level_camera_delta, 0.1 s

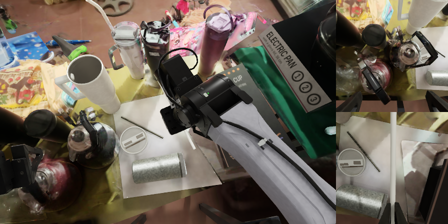R 22 481 181, -13 96 27, 91 0 43, 6. L -310 356 51, -9 88 47, 98 1 17, 92. Camera 680, -2 92 38, 100 2 0

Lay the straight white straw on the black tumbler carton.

R537432472504504501494
